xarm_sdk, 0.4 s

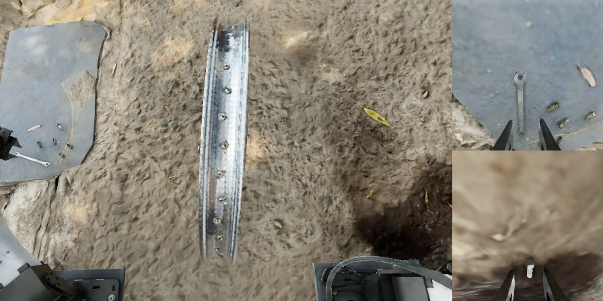R 5 -530 11, -3 7 -100, -58 81 7, 29. L 404 631 -62, 11 -7 -99, 94 -32 13, 25. Camera 60 -1 870, 33 -2 -94, -3 -100 1
right.set_servo_cartesian([5.3, -529.9, 10.9, 176.0, 0.8, -144.4])
right.set_gripper_position(266)
left.set_servo_cartesian([404.2, 631.1, -62.4, 172.6, 1.4, 70.9])
left.set_gripper_position(234)

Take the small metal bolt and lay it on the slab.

right.set_servo_cartesian([4.6, -526.8, 6.3, 175.2, 0.8, -144.5])
right.set_gripper_position(0)
left.set_servo_cartesian([404.4, 631.2, -62.3, 172.6, 1.4, 70.9])
left.set_gripper_position(242)
